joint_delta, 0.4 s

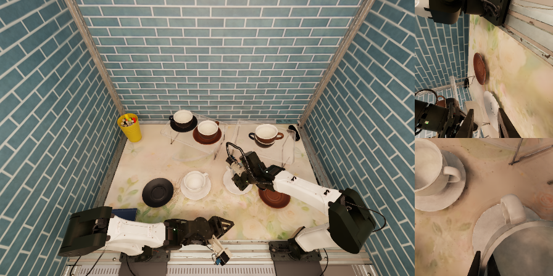R joints 37 83 51 -25 -5 -6, 280 -74 111, 39 41 -82, 71 -71 -2, 10. L joints -83 67 19 24 -10 85, 69 -32 123, 28 -87 -41, -12 39 -91, 27. Camera -132 57 892, 65 -1 -76, -1 -100 0

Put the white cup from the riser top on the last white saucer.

R504539458611516492490 L500500500500500500501
